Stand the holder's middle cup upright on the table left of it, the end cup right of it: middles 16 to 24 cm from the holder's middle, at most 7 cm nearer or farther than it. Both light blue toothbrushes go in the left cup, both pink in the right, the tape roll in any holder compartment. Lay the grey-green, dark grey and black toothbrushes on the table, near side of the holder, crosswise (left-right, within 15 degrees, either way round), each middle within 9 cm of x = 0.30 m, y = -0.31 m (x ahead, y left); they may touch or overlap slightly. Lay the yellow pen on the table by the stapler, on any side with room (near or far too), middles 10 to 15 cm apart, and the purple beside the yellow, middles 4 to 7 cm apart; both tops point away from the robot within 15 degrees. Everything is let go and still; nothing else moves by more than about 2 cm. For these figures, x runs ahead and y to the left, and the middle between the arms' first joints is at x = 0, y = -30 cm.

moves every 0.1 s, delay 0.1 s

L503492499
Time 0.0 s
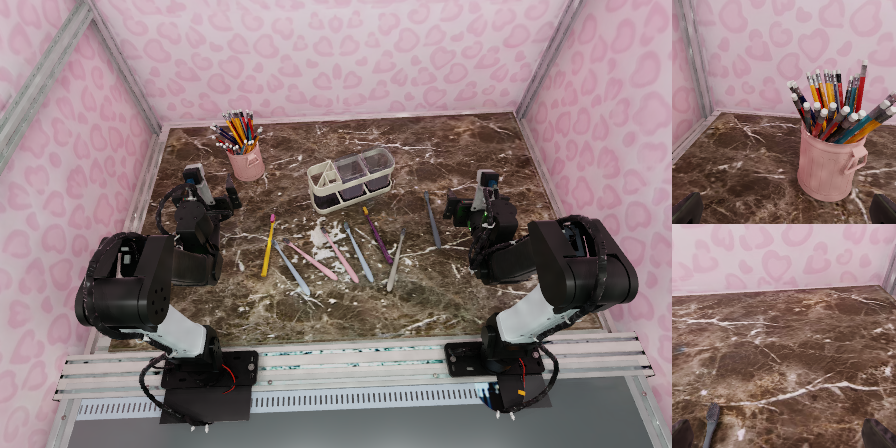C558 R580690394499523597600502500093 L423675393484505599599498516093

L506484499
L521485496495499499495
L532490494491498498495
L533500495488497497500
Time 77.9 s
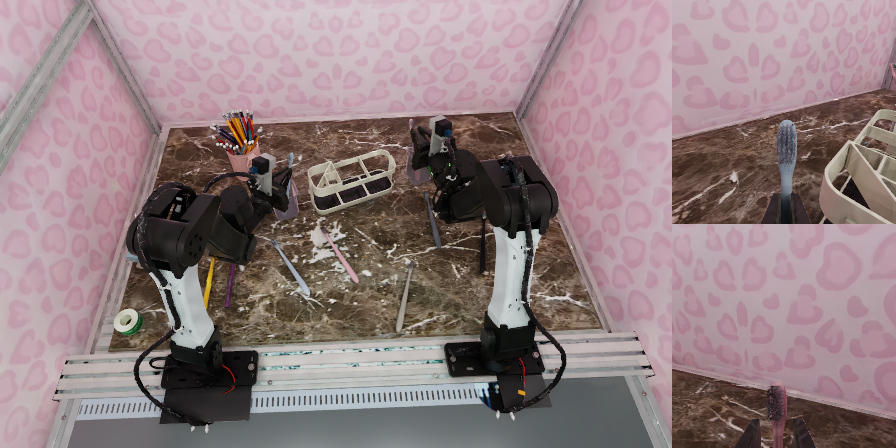C558 R550676434460487591591501541018 L469681404550500587587496450006

L503489501505501500495
L504489501504501500495
L504489501504501499495
L504491501503501499495
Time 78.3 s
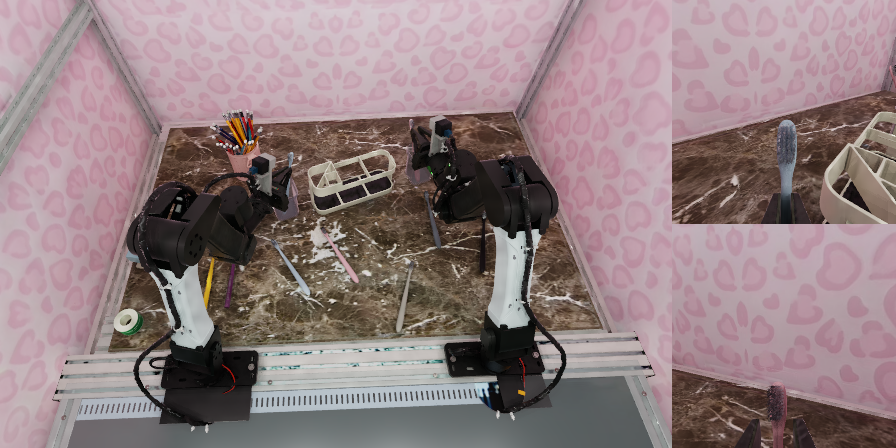C558 R550676434460487591591501541018 L469680404550499587587497450006

L503491501503501500495
L504491501503501500495
L504491501503501500495
R504491489 L504491501503501499514
R508482477499500499500 L503491502503501499514
R509475473 L503491502503501499511
R504463469498499498500 L499485494503501499500
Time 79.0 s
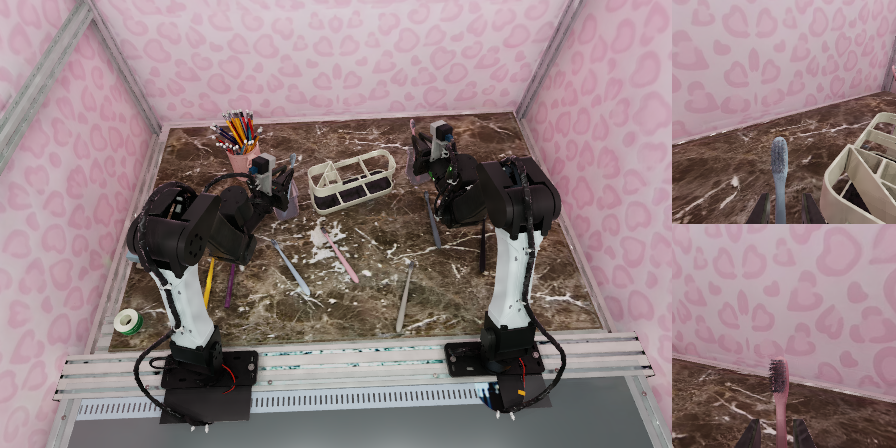C558 R551679430460491591591502540018 L469680404550499587587497450018

R497464465494499496500 L495479487503501499500
R493474464490498494500 L492476483503501500500
R484485465487498492505 L489477480500498500500
R475499466484498491505 L489485480495496500500
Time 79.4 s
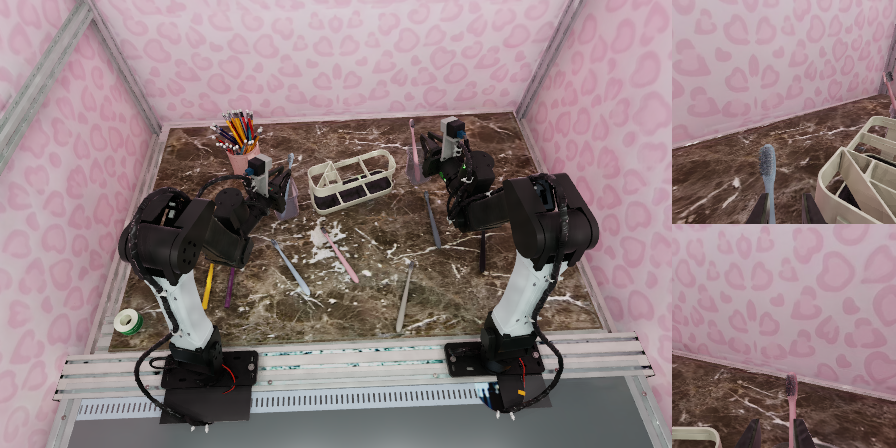C558 R552667419459496591591501541019 L468676400550497586586498450018

R471512464481499491500 L489495479491494500500
R472517466480501490500 L488502480487491500500
R474518468480502489500 L487507480484489500500
R475518470481502489500 L486510479482488500500
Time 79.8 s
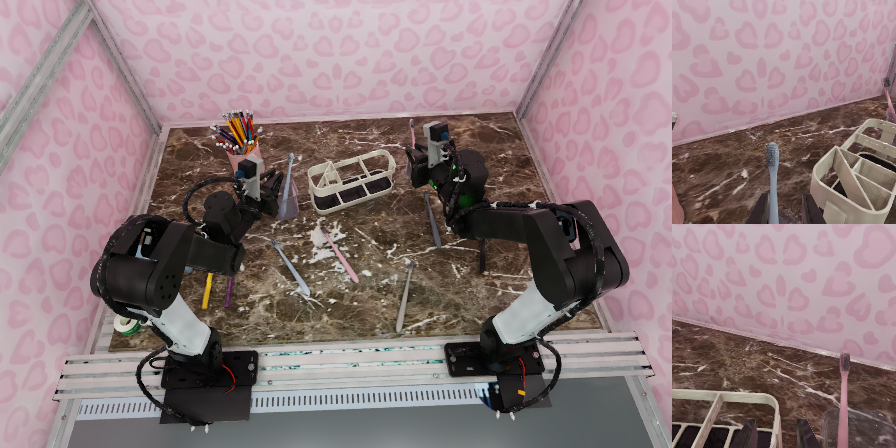C558 R541667408455513588589501545022 L464672394546501589589496454018

R475518471481503489505 L487513478481488500506
R474514473483503489505 L486518478480487500506
R473509476484503490500 L486522478479486500500
R474506477485504491500 L485523477479486500500
